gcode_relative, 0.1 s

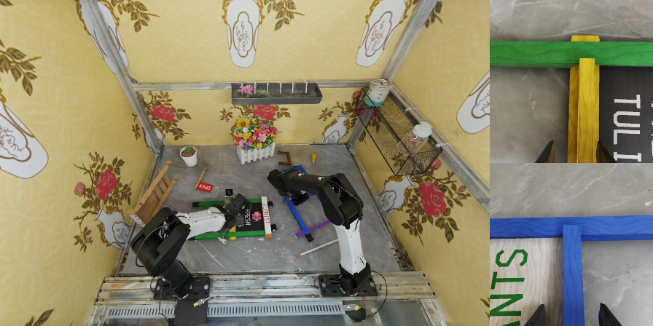R 374 -214 43, 28 -64 -71, -94 -34 -7, 42. L 276 135 38, 51 5 -86, 6 -100 -2, 35. Camera -140 64 889, 65 0 -76, -1 -100 -1

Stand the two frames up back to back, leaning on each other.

T1 G91 G1 X-0.1 Y0.6 Z0.5 A0.0 B0.0 C0.0 S43.0
T2 G91 G1 X0.0 Y0.0 Z0.0 A-0.1 B0.1 C0.1 S35.3
